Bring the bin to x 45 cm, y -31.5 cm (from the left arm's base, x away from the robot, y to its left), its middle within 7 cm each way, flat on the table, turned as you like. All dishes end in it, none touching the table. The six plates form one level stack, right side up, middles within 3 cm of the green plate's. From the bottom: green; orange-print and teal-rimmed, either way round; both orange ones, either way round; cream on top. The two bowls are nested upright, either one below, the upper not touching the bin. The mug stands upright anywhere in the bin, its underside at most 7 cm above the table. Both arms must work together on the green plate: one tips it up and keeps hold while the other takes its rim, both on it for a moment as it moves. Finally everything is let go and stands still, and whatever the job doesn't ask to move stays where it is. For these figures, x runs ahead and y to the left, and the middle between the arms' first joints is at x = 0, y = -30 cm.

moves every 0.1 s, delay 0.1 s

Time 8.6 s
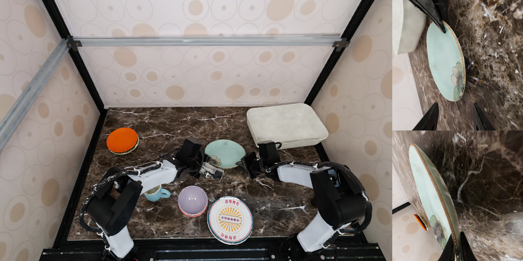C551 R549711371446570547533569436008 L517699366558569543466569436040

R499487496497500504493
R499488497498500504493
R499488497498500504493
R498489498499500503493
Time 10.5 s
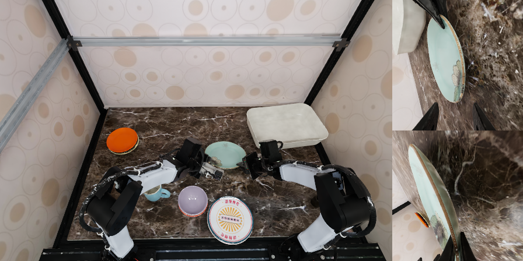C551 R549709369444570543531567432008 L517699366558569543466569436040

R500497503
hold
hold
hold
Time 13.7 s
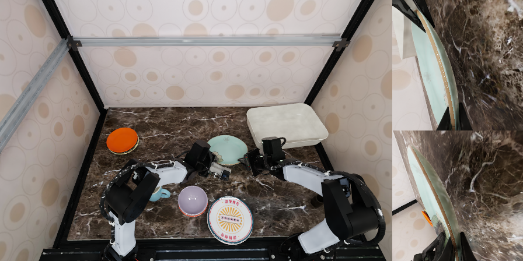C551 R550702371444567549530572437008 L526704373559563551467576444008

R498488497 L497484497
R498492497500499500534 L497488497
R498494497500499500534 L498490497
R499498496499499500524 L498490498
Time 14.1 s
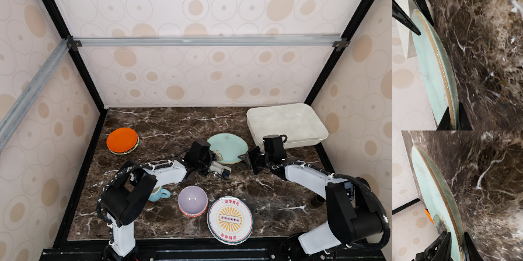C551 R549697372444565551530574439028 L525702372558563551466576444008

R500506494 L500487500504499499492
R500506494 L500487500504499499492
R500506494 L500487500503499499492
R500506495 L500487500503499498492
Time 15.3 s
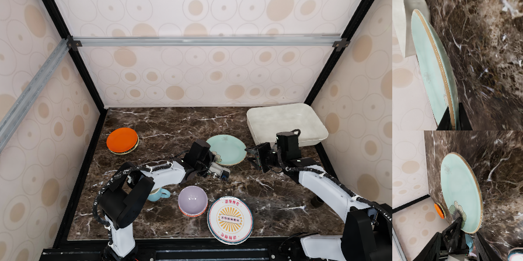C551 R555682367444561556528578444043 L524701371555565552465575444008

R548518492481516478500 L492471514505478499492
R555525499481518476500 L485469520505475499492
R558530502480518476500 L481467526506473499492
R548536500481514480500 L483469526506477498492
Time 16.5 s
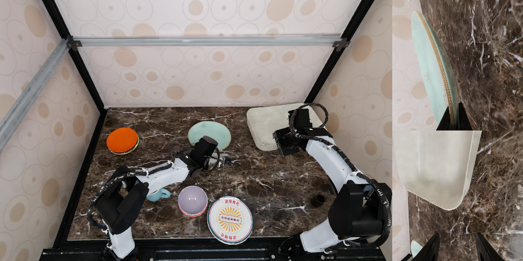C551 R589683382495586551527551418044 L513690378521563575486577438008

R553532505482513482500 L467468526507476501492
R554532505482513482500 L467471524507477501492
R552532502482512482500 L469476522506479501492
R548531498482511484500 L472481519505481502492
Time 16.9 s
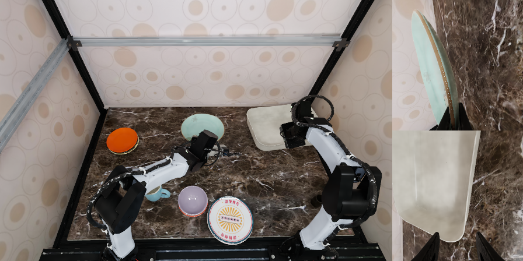C551 R602686390512588546523542412044 L508684382510560579495580440008

R542530494482510485500 L475483517505483502492
R536528491483509487500 L480486515504486502492
R532528489484508489500 L484490513504488502492
R528528487484507490500 L486492511503490502492
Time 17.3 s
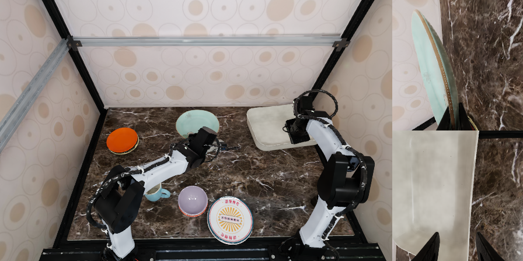C551 R611687395524588540520536409044 L504681384503559581499581441008

R526528486484506491500 L487493511503490502492
R523528486485505492500 L487493511503491502492
R521528486485505493500 L488492511504491502492
R521527485485505493500 L489494511504492501492
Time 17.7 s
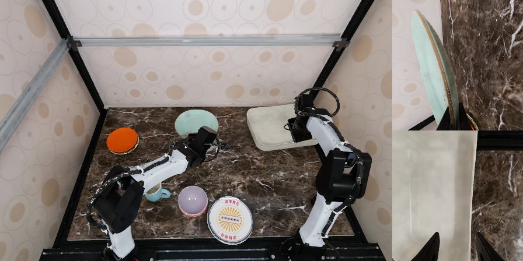C551 R616688396529588537518533407044 L503680385502559581501581441008

R521527486486505493500 L491499508502493502492
R519527485486505493500 L494504504500496502492
R516527483486504494500 L497506501
R514526483486503495500 L499504499
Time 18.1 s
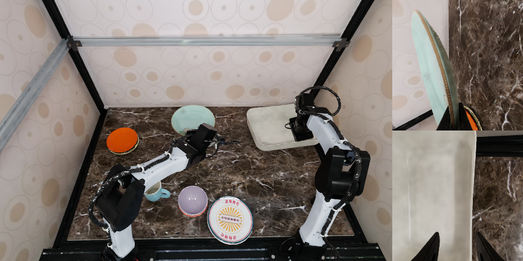C551 R618689397532588536517532407044 L501678387496556583504583444008

R513526482487503495500 L500502499
R512526482487503495500 L500502499
R512526483487503496500 L500502499
R510524484488502497500
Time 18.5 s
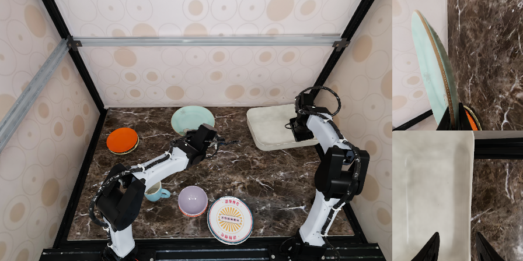C551 R619690397533588533516529406045 L501679387495556582504583444008

R507517487491502498500
R503507492495501498500
R500502495
R499501498
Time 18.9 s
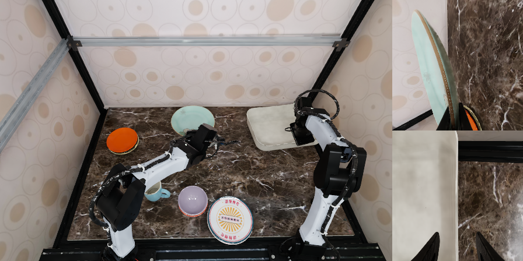C551 R622695393536590524515520403045 L501679387495556582504583444008

R498501499
R498502499
R499502499
R499501500
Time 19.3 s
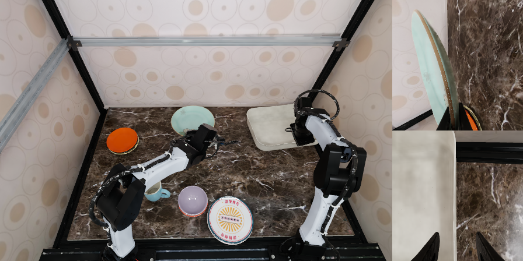C551 R622695393537590523515519403045 L501679387495556582504583444008

hold
R499498502
R500498501
R500498502
R500498502
R499498502
R499498502
R500499502
R500499501
R500499501
R499499501
R500513505
R500528509
R500528508
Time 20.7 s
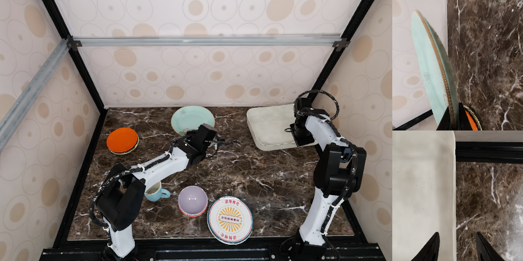C551 R622695393537590524515519403045 L501679387495556582503583444008

R499537507
R498540507
R498530506
R498521504
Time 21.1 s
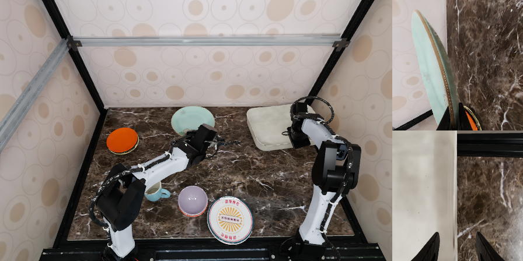C551 R622705395537590524515519403045 L501679387496557582503582443008

R498510503500499500460
R498506501501499500460
R498507499500499501478
R498507497
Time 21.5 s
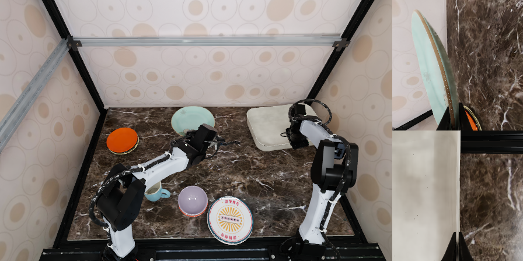C551 R622707397537589525515521403003 L501679387496557582503582443008

R498507497
R498507497
R497507497
R498507497
R498507497
R498507497
R498498497
R498490497
R493490496498493501498
R490490495498486501498
R485491494499479501498
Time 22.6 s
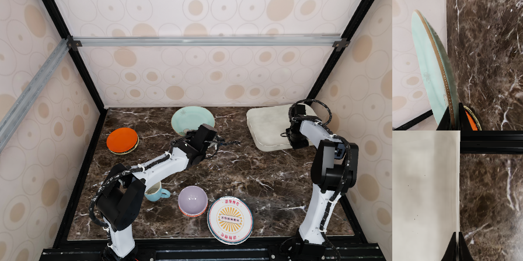C551 R622707396537589525516520403003 L501679387496557582503582443008

R480491493499473501498
R476491495500469501498
R473491499500467501498
R470491501500466501498
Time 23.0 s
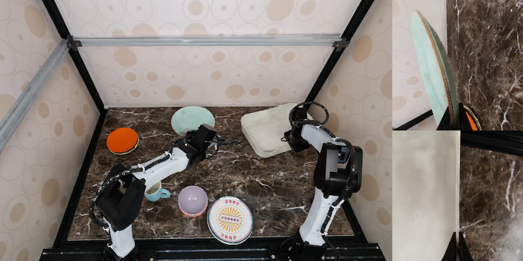C551 R619707393532590530534519408003 L501679387496557582503582443008

R467491502501465501498
R464491502501465501498
R463491502501465501498
R459491505501465501498
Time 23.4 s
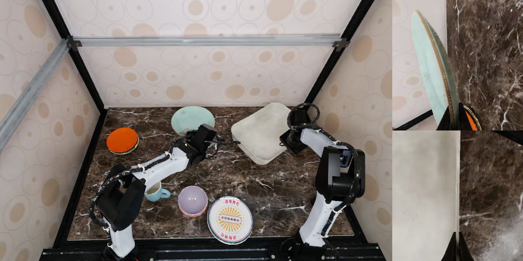C551 R612707393522590537558519421003 L501679387496557582503582443008

R457491506501465501498
R452491508501465501498
R448491510501465501498
R446491513501467501498
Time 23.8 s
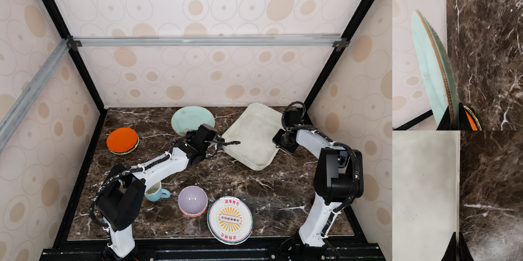C551 R602707395510590542578518441003 L501679387496557582503582443008

R446490516501469501498
R456491516501475501498
R457492517501477502498
R457492517501477502498
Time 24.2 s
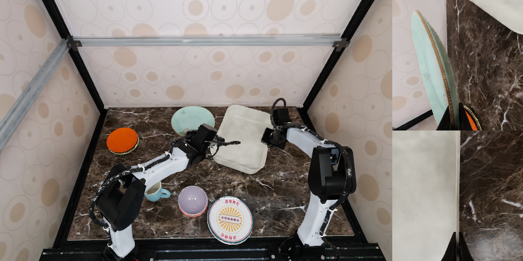C551 R588707398499591542591518463003 L501679387496557582503582443008

R457492517501478502498
R452492516501477502498
R450492514501477502498
R453492512501478502498
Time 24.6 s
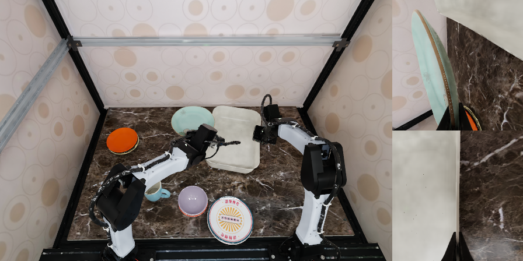C551 R576707403492591541597518481003 L501679387496557582503582443008

R452492510501477502498
R451492509501476502498
R457492508501478502498
R456492505501477502498
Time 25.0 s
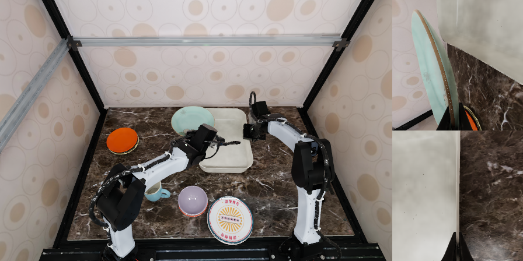C551 R563707406484591539598518500003 L501679387496557582503582443008

R458492502501477502498
R461492501500478502498
R464492499500480502498
R469492498500482503498
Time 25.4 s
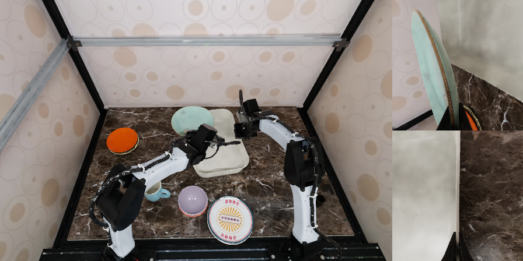C551 R553706407477591535597518517003 L501679387496557582503582443008

R473493496500484503498
R479493496500487503498
R484496497500490503498
R488499498500493503498
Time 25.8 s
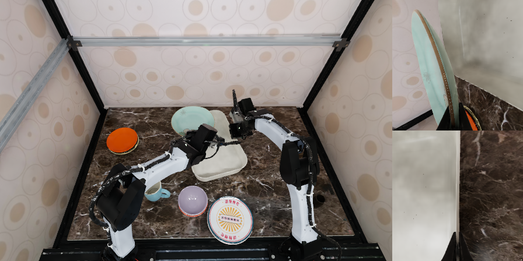C551 R548706407474591532594518528003 L501679387496557582503582443008

R490502499500494503498
R491504499500495503498
R491506499500495503498
R492508499500495502498
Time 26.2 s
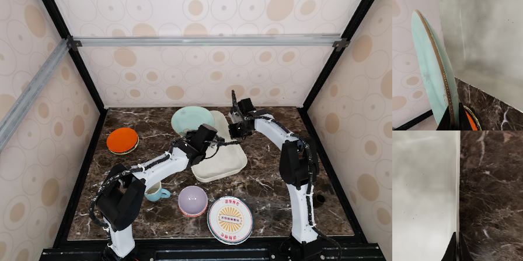C551 R547707407472591532594518529003 L501679387496557582503582443008

R492508499500496502498
R493507500501496502498
R493507500500496502525
R493507500500496502525
R493507499500496502517
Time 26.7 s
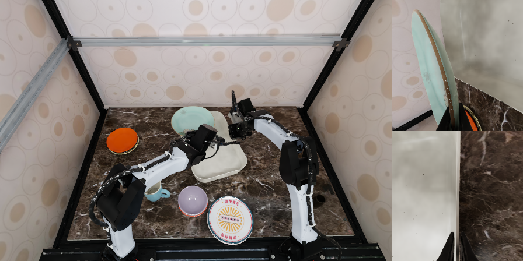C551 R547707407472591532594519530010 L501679387496557582503582443008

R493505499500496502500
R494504498500497502500
R495502499
R497500499
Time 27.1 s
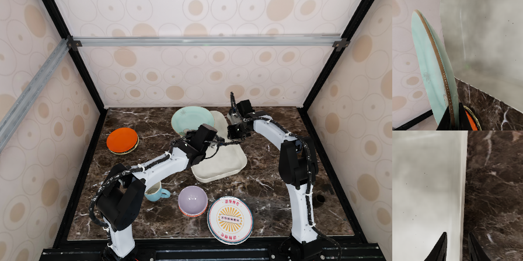C551 R546709407470590531593519532027 L501679387496557582503582443008

hold
hold
hold
hold
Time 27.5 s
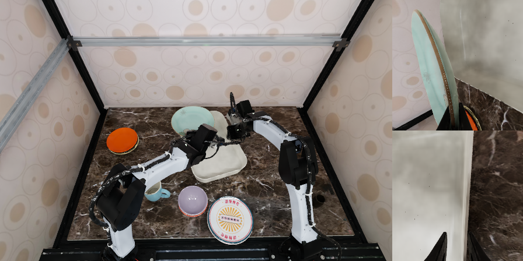C551 R545709406469590531592520533027 L501679387496557582503582443008

hold
R502491501
R504483501
R506471502
R508461503
R511459490498501503522
R516464475495502506522
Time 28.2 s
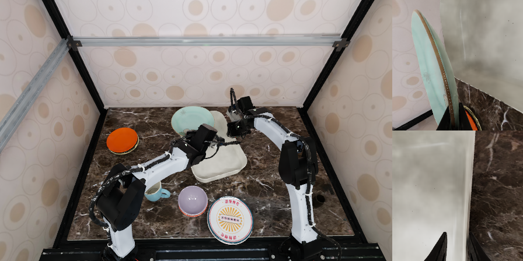C551 R544703407469590531592521534032 L501679387496557582503582443008

R520466463492503508511
R521462457494503511500 L504504501
R518461457496503512500 L508509502500501500492
R517466454495503513500 L511513504
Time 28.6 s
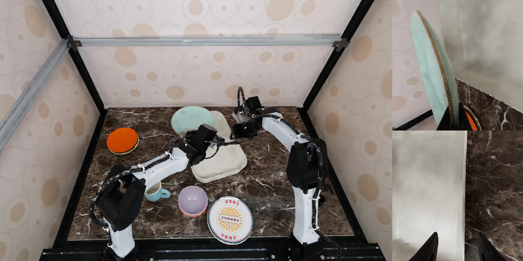C551 R549700399465590524591527531048 L501679387496557582503582443008

R511473468497503511500 L511513504
R510479468497503511500 L514515506501502499492
R510484464497502511500 L519515506502503499492
R513485457495503512500 L523516507503503498492
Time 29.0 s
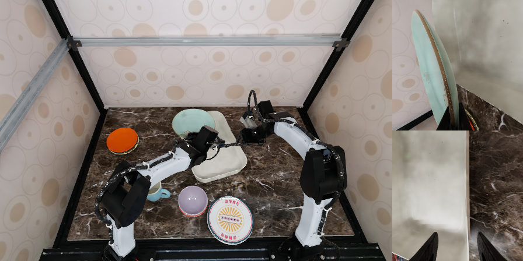C551 R554695385456588519588539526048 L502684388495558581502581442008

R510481470498503510500 L521514505502503498492
R508481472500502511500 L520512504502503499492
R507486467499502512500 L519508504502503498492
R509492457496502513500 L520507505503503498492
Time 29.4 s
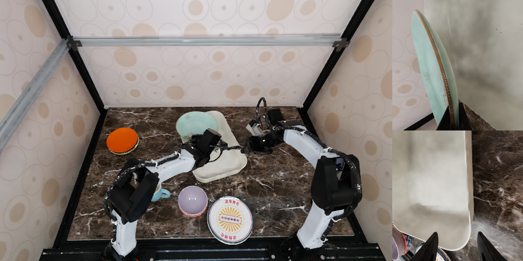C551 R557695374449584515585548522048 L505690389496559581501581441008

R507489468498501511500 L518505505503503498492
R505490470499500511500 L516501504503503498492
R504493467499500512500 L513496503503502498492
R506497457497500513500 L512494503503502498492
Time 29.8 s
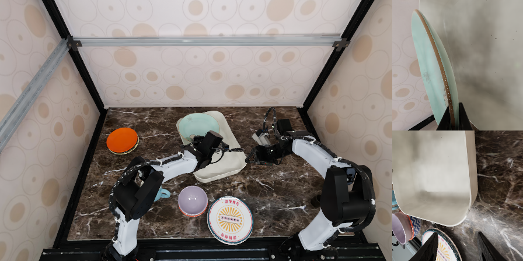C551 R560696362441580512581557517048 L507693390497559581500581441008

R504494467498500510500 L511494502503502498492
R502494469499500511500 L511495502502502498492
R501497466498499512500 L510495502502502498492
R503503457496500513500 L507496502
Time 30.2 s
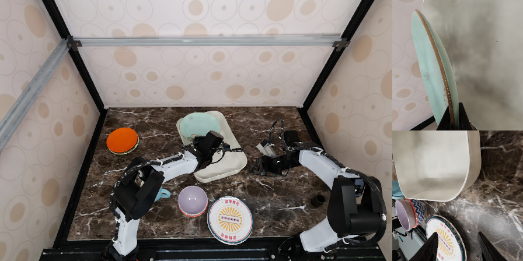C551 R562697353435576510576563514048 L508693390498558582500582442008

R501499467497500511500 L505496503
R499499467498499511500 L503495503
R499500465498499512500 L502495503
R500504456496500513500 L501497501
